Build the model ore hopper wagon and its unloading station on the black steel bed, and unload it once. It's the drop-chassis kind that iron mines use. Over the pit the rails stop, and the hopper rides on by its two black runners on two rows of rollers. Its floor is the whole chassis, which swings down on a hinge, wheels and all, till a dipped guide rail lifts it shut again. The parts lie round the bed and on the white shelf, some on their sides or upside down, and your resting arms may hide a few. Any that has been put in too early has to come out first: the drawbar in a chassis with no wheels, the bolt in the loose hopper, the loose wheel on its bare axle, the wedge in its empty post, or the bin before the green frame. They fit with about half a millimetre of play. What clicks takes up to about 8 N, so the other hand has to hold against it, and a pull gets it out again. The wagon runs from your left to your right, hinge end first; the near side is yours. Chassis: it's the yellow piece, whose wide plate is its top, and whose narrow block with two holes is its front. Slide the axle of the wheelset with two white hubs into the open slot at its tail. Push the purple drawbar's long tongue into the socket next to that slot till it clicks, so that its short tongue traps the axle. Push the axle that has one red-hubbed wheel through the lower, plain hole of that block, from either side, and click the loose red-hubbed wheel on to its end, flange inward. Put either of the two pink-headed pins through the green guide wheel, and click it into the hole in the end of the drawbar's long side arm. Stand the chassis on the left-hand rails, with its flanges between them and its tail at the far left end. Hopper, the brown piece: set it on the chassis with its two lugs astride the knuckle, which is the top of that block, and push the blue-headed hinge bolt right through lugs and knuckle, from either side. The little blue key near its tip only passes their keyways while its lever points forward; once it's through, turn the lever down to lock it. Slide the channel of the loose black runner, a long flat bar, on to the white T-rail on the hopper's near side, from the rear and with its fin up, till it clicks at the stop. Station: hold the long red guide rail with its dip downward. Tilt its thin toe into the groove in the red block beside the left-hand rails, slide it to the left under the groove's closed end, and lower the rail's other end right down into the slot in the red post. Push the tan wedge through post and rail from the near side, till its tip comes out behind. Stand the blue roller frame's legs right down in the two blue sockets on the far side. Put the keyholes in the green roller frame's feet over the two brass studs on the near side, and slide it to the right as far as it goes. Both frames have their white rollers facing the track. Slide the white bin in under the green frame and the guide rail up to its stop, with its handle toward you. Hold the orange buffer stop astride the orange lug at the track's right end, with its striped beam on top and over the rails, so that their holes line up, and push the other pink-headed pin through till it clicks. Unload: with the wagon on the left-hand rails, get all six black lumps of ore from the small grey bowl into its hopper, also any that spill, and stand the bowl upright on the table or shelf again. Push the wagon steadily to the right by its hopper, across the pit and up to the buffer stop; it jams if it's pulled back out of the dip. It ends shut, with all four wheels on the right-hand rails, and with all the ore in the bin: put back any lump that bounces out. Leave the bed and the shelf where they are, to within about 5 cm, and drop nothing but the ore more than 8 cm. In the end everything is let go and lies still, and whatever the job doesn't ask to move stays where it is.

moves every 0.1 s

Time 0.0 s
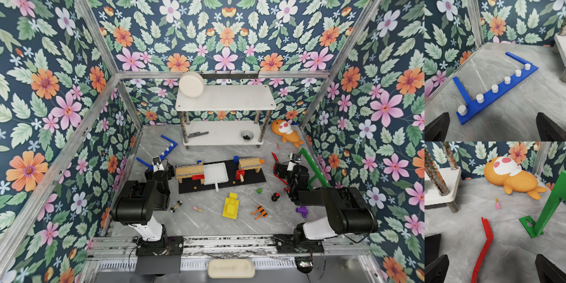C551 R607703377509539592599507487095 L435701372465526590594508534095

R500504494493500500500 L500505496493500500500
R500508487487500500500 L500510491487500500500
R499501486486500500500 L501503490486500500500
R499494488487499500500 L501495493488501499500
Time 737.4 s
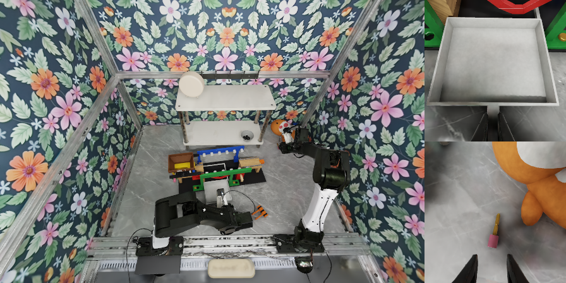C551 R615716415486578561598502519032 L518720327488571570599500517012

L501500499497502498490
L501500500497502498490
L501500501497502497490
L500500503497502497490
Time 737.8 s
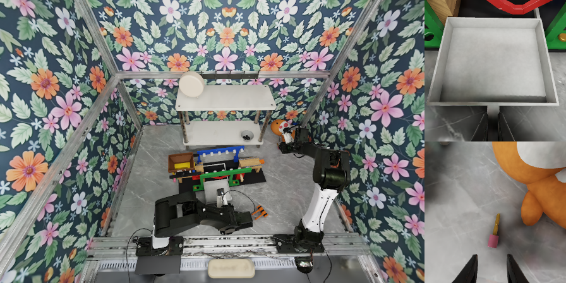C551 R615716415486578561598502519032 L518720327488571570599500516012

L500500504497502497490
L500500506497501498490
L500500507497501498490
L500501509498501498490
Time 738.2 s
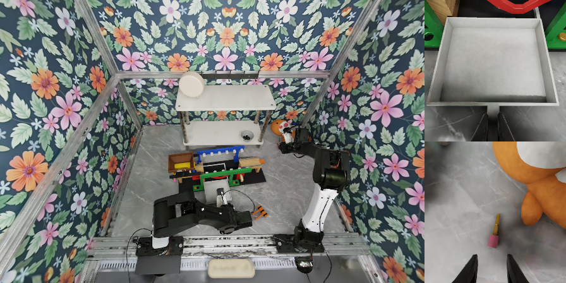C551 R615716415486578561598502519032 L518720327489572569599500516012

L500500510498501498490
L500501511
L499501513
L499501513
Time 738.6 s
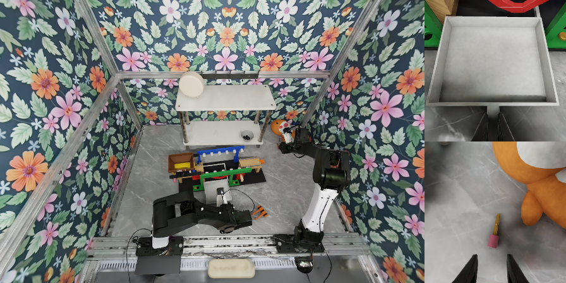C551 R615716415486578561598502519032 L518720327489573568599500516012

L498500512
L498500512
L498500512
L498500512
L498500512
L498500512
L498500512
L498500512
L498500512
L498500512
L498500512
L498500512
L498500512
L498500512
L499500508
L500500505499502499490
L500500502
L501500500
L502500497498502498490
L502500495498502498490
L503500492497502498490
L503500490497502498490
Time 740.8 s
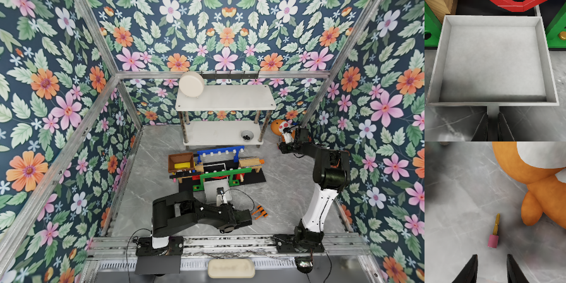C551 R615716415486578561598502519032 L518720327489573567599500516012

L503500488496502498490
L503500487496502497490
L503500490496501497490
L502500494496500497490
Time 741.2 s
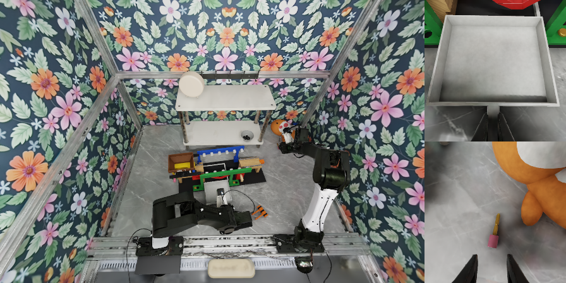C551 R615716415486578561598502519032 L518720326490573567599500515012

L501501498496500497490
L501501499496500497490
L502501499496501497490
L502501501496501497490
L503501499496502497490
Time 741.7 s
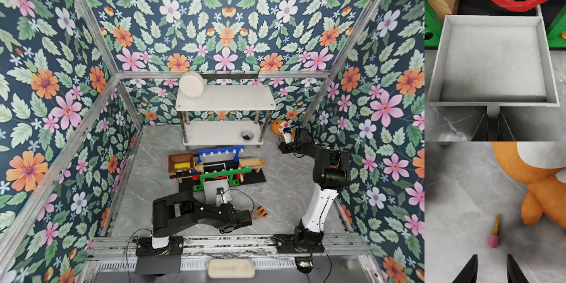C551 R615716415486578561598502519032 L518720327489573567599501516012

L503501497496502497490
L503501499496502497490
L503501501496502497490
L503501502496502497490
L503501503496502497490
L502501505496502497490
L502501506496502497490
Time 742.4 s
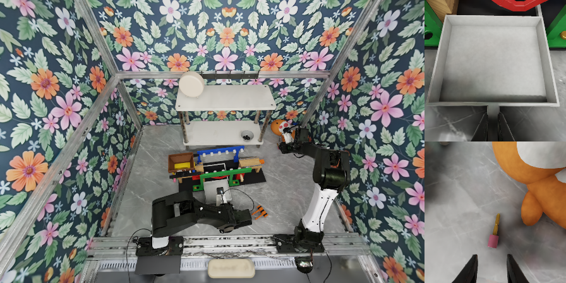C551 R615716415486578561598502519032 L518720327489574567599500516012

L502501508496502497490
L501501509497502497490
L501501510498502498490
L500501512499502498490
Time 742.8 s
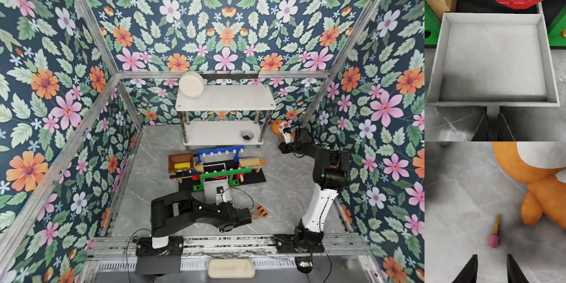C551 R615716415486578561598502520032 L518720327490575565599500516012

L500501513
L500501514
L500501514
L500500514
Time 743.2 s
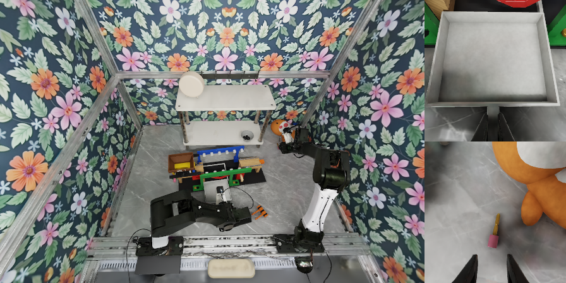C551 R615716415486578561598502520032 L518720327490576564599500515012

L499500514
L499500514
L499500514
L499500514
L499500514
L499500514
L499500514
L499500514
L499500514
L499500514
L499500514
L499500514
L499500514
L500500510500502499490
L501501506
L501500504499502498490
L502500501498502498490
L502501498498502498490
L503501496497502498490
L504501493496502497490
L504500491496502497490
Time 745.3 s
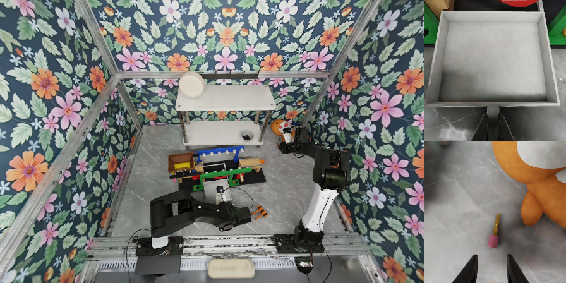C551 R615716415486578561598502520032 L518720327490577564599500515012

L505501488495502497490
L505501486494503497490
L504501490494502497490
L503501493494501497490
L503501495494501497490
L503501496494502497490
L504501497494502497490
L503501498494502497490
L504501498494502497490
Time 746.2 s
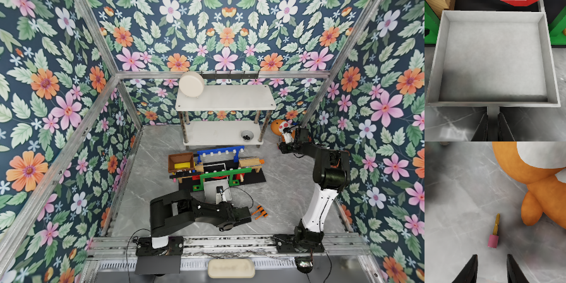C551 R615716415486578561598502520032 L517720327490577563599500516012

L504501498494502497490
L503502499495502497490
L503502501495502497490
L503502502495502497490
L503502504495502497490
L503502505495502497490
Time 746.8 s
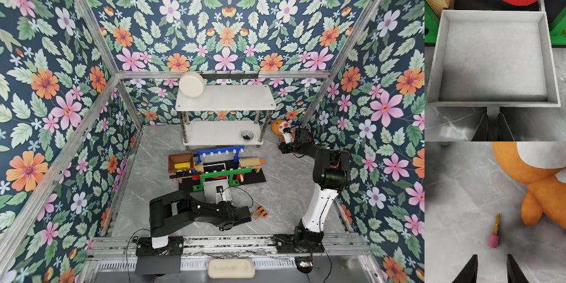C551 R615716415486578561598502520032 L517720327490578562599500516012

L503501507495502497490
L502501508496502497490
L502501510497502498490
L502501511498502498490
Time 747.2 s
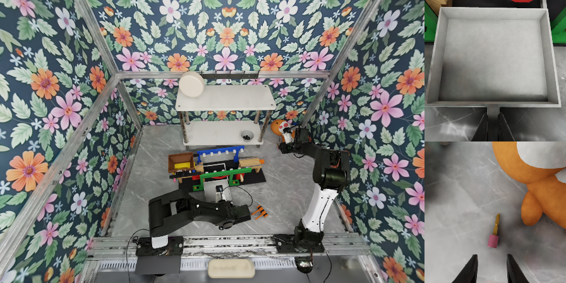C551 R615716415486578561598502520032 L517720327491579560599499516012

L501500512498502498490
L501500514499502498490
L500499515
L500499515
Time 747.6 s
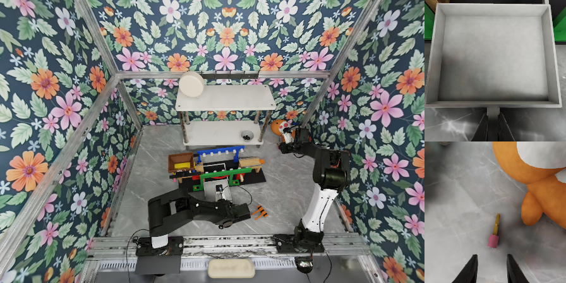C551 R615716415486578561598502520032 L518721327492581558599499515012

L500499515
L500499515
L500498515
L500498515
L500498515
L500498515
L500498515
L500498515
L500498515
L500498515
L500498515502502499490
L500498515502502499490
L500498515502502499490
L500498515502502499490
L500498511501502500490
L500498507500502500490
L500497505
L502497503499502500490
L503496501498502499490
L503496499497501499490
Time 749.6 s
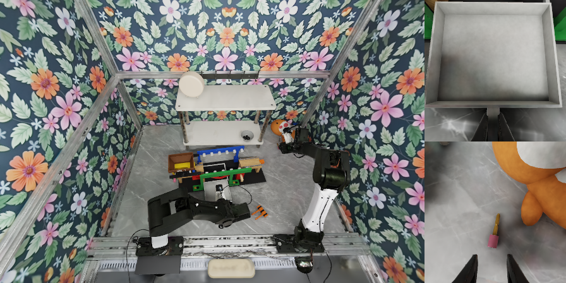C551 R615716415486578561598502520032 L518721327492582557599499515012

L504495497497501499490
L504495495496501499490
L506494493496501499490
L508495492496501498490
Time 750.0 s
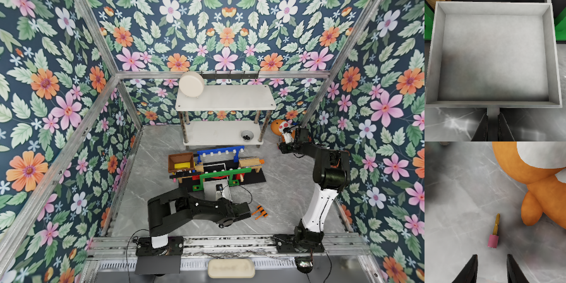C551 R615716415486578561598502520032 L517720327490582556599501515012

L508496492496501497490
L507498493496501496490
L507499494496501496490
L507499494496501496490
L507499493497501496490
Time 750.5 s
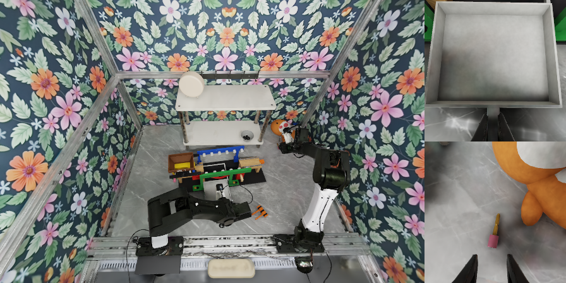C551 R615716415486578561598502520032 L517719327490582556599502515012

L508499493496501496490
L507498495497501496490
L506497496498501496490
L506497496498501497490
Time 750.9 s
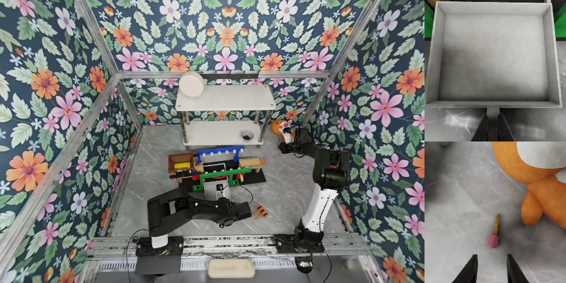C551 R615716415486578561598502520032 L518720326491584554599501515012

L505498497499500497490
L503499499
L502499501
hold
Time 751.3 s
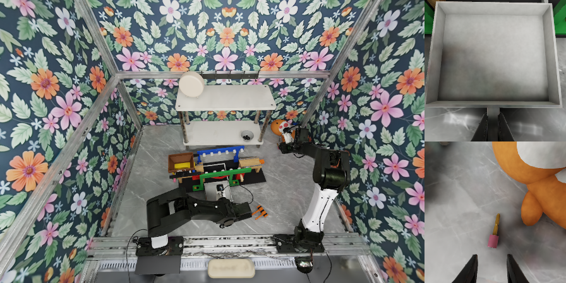C551 R615716415486578561598502520032 L519719325492584553599499515012

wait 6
L502499501
L504499501
L505499501
L505499501
L505501501
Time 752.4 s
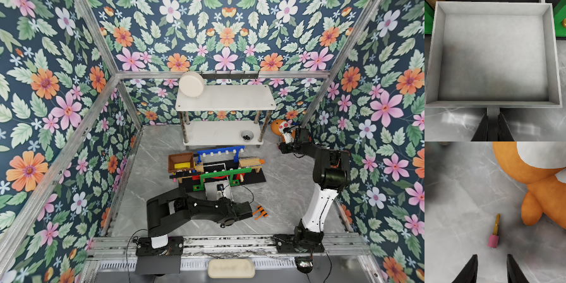C551 R615716415486578561598502520032 L519718325493584553599499516012

L504502501
L501503502
L498503503
L496504503
L495504502
L496504501
L496504501
L496504501
L496504501
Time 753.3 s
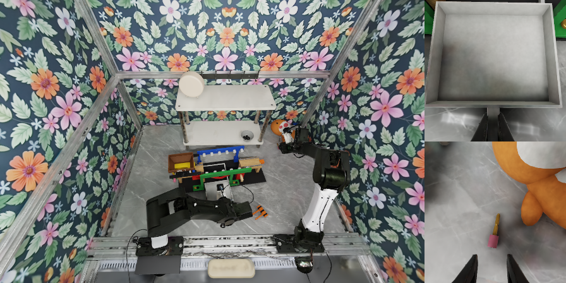C551 R615716415486578561598502520032 L519718325493584554599498516012

L496503501
L496502501
L497501500
L498501500
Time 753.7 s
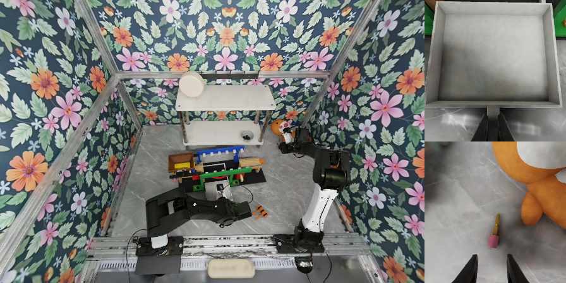C551 R615716415486578561598502520032 L519719325493584554599498515012

L498500500
L498500500
hold
L498501501
L499502503
L499502504499499500490
L499503505
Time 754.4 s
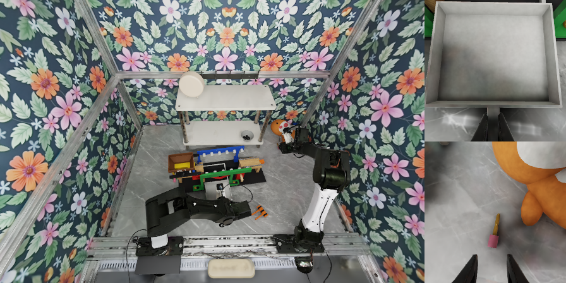C551 R615716415486578561598502520032 L519719326493584554599498515012

L499503505
L499503505
L499503505
L499503505
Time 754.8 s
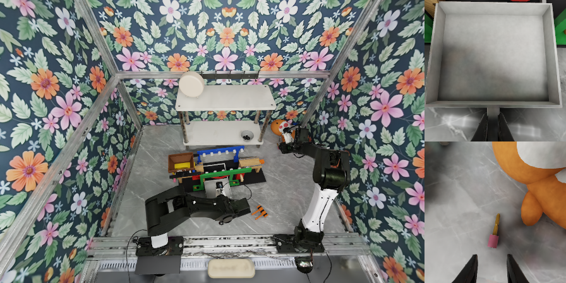C551 R615716415486578561598502520032 L518719328493584554599498515012

L499503505
L500503504
L500503504
L500503504
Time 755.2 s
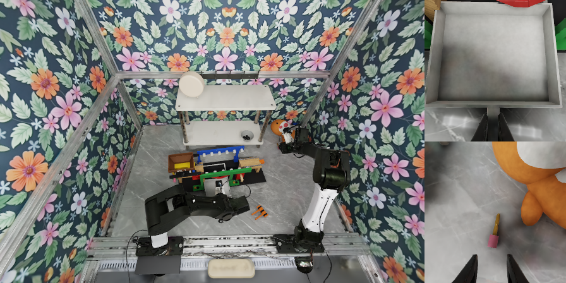C551 R615716415486578561598502520032 L518719330493584554599499515012

L500503505
L500503505
L500503503
L501503501
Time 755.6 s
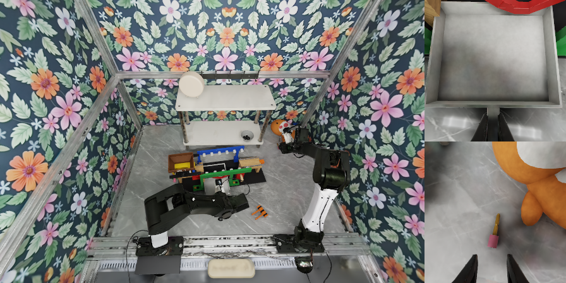C551 R615716415486578561598502520032 L517719332493584554599499515012

L501503499
L501504499
L501504499
L501503499
L501503499
L501503499
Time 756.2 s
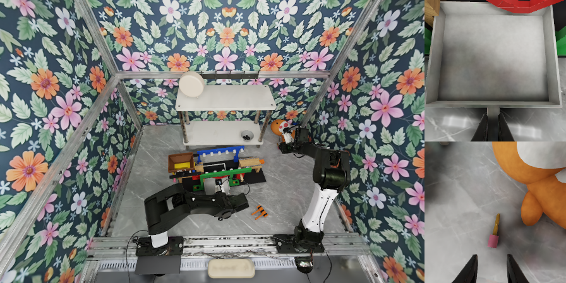C551 R615716415486578561598502520032 L517719332493584553599499515012

L501503499
L501502499
L501502499
L501502500
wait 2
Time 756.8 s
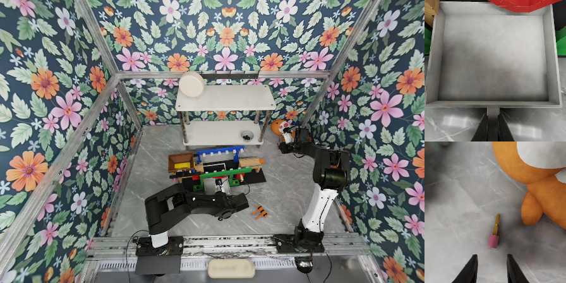C551 R615716415486578561598502520032 L517719332493584553599499515012

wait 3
L501501502
L501501506500501499490
L500502509
L498502510
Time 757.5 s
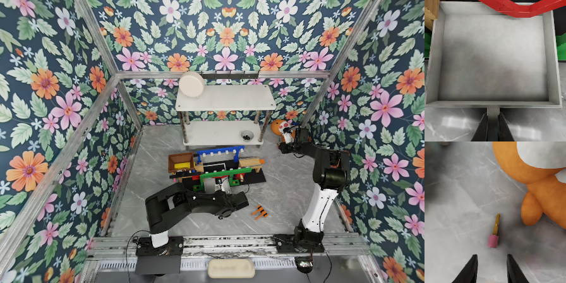C551 R615716415486578561598502520033 L517720334493584554599498516012

L500502502
L501502494
L501502492
L500502491
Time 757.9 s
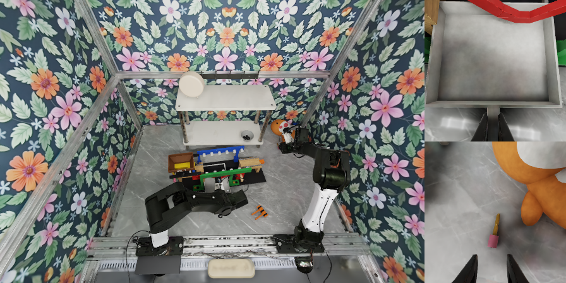C551 R615716415486578561598502520033 L517720335493584554599498516012

L501503488
L501503489
L499502494500500500490
L498502499
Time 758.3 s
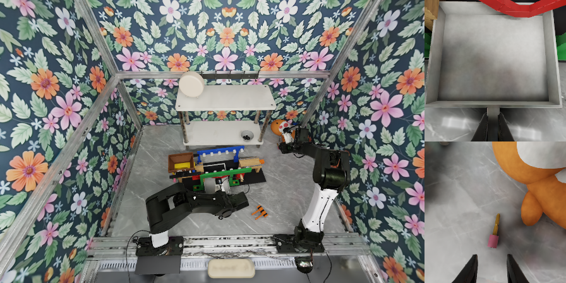C551 R615716415486578561598502520033 L517720334492584554599499516012

L498502501
L498502503
L499502502
L499502501
L499502500
L499502500
L499502500
L499502500
L499502499
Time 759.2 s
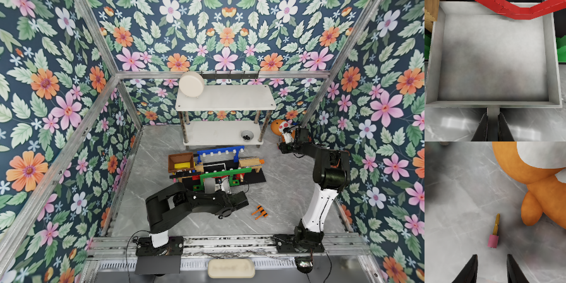C551 R615716415486578561598502520033 L517720334492584554599498516012

L499502499
L499502499
L500502499
L500501498
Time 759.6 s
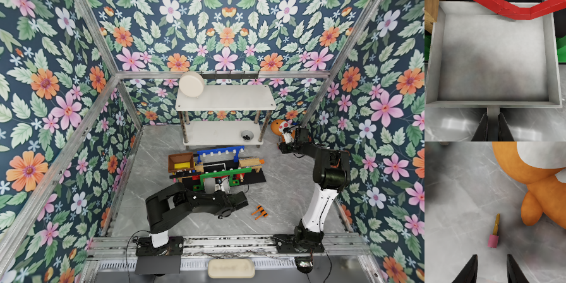C551 R615716415486578561598502520033 L517720334493583555599499516012

hold
hold
L492502495499499503515
L483503492497498507515
L494488486499499503512
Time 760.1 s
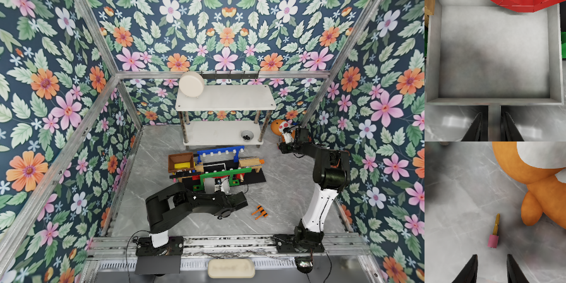C551 R615716415486578561598502520033 L516721333492585552599499515025

L505470483502500499500
L507469488504500498500
L507471495505499497500
L501479503505497499500
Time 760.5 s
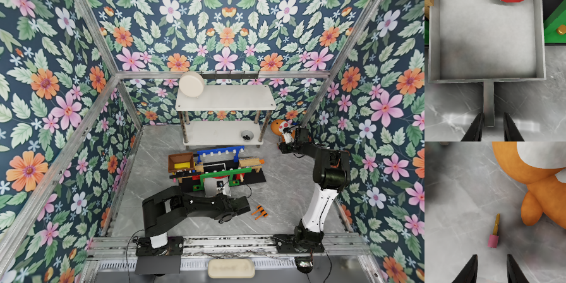C551 R615716415486578561598502520033 L519717328496585552599497512025

L497485505504497501500
L497485505504497501500
L498485505504498501500
L499486505504498500500
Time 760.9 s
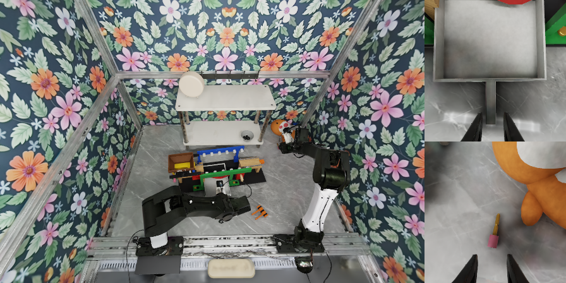C551 R615716415486578561598502520033 L519716328495585552599498514025

L498489505504498500500
L498493504504499501500
L499496503
L500498502
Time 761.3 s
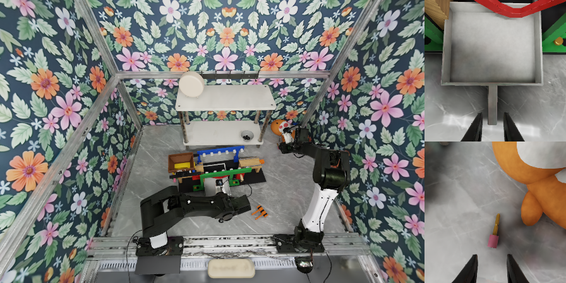C551 R615716415486578561598502520033 L518714329493584554599498515025

hold
hold
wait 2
L501496498500506504500
L502492497500512509500
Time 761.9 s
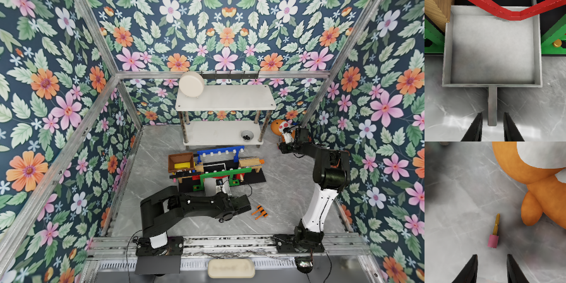C551 R615716415486578561598502520033 L518713329493583555599499514025

L501487496500518513500
L501485495501521516500
L499486494501522518500
L498488494501523519500
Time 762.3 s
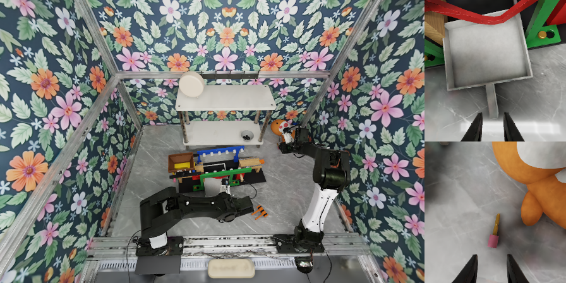C551 R615716415486578561598502520033 L520709328493582557599512496025

L497490494501523519500
L497492495501523519500
L498493495501523519500
L499494496501523519500
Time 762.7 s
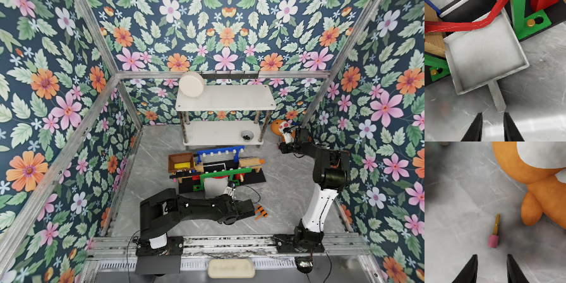C551 R615716415486578561598502520033 L519707326491580559593528476025

L499496495501523519500
L500497495501522519500
L500499495501522519474
L500500496501522520474
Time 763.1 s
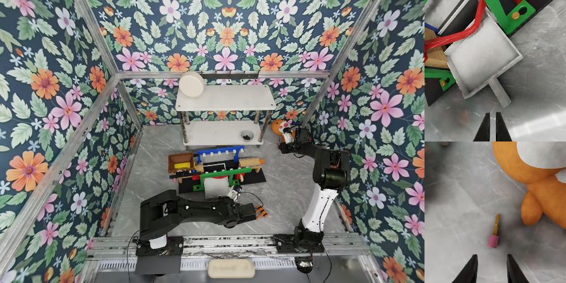C551 R615716415486578561598502520033 L520706324491578562581542458004

L500502496501522520491
L500504496501522521500
L500509496501522521500
L499514496501522522500
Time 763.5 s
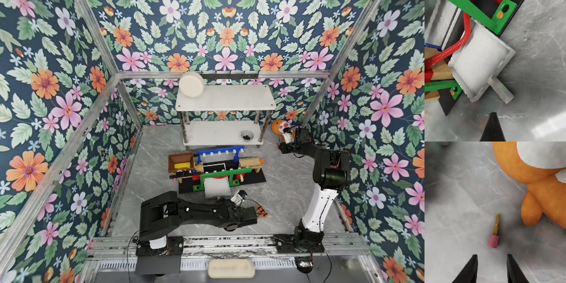C551 R615716415486578561598502520033 L520706323491576564563554444000

L500520496501522523500
L501525496502523523500
L502530497502522522500
L502531498502521519500
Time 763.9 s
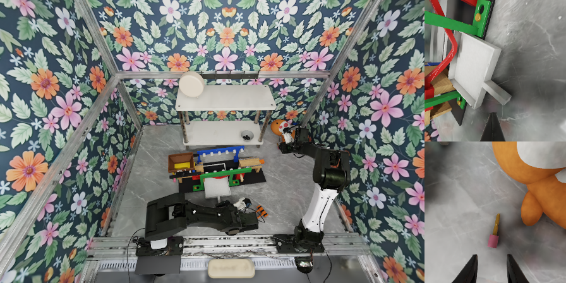C551 R615716415486578561598502520033 L522711321491574567539564434000

L502529499502518516500
L498525498501514513500
L496522497501510512500
L493521497500507511500
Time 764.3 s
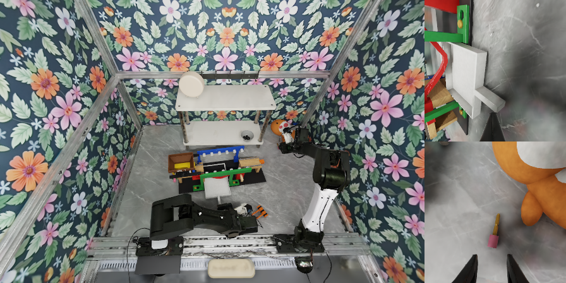C551 R615716415486578561598502520033 L523715321493572569524568431000

L491521496500506510500
L489520496500505510500
L488520496500505510500
L489519497500504509500
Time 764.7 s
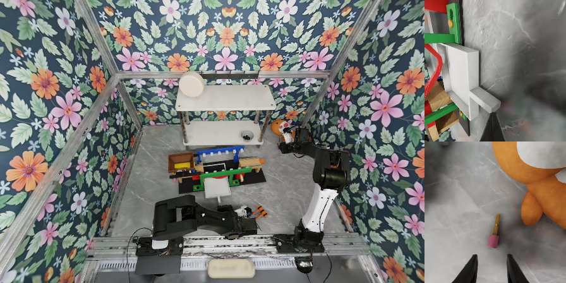C551 R615716415486578561598502520033 L522718320491572569517569430000

L490517497500503508500
L491515498500503506500
L492513498500502505500
L492512498500502505500
